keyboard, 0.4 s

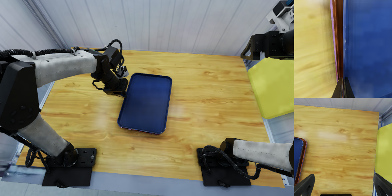R 355 316 314, -2 89 45, 100 1 2, 94. L -108 570 303, 35 93 -9, 91 -36 -18, 3. Camera 615, 0 89 45, 100 0 0

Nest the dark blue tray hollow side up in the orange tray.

L> s1 x3
